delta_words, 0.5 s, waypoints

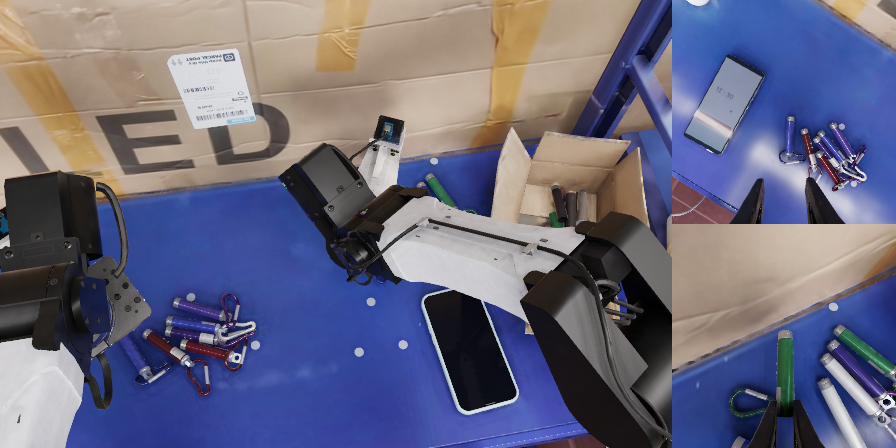R 53 701 417, 18 71 68, 96 3 -28, 13. L -241 592 213, -27 91 30, 75 1 66, 32. Camera 748, 0 88 48, 100 0 0

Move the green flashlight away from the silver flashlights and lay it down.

R right 7 up 4 away 7 tipnear 2 cw 1 tipright 16 close 13 L right 0 tipaway 0 open 1
